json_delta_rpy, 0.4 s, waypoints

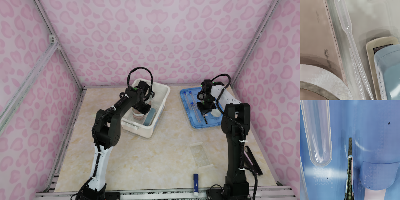R 467 -292 28, -1 -1 -100, 15 -99 0, 10. L 467 88 66, 21 -17 -96, -63 -78 0, 8. Camera -112 52 885, 63 0 -77, -2 -100 -2

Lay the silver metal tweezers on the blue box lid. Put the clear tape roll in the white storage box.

{"right": {"position": {"x": 0.5, "y": -3.1, "z": -0.9}, "rotation": {"roll": 0.1, "pitch": 0.0, "yaw": -0.5}, "grip": 0.00}, "left": {"position": {"x": 4.2, "y": -0.3, "z": -3.9}, "rotation": {"roll": -0.3, "pitch": -0.4, "yaw": -0.3}, "grip": 0.00}}
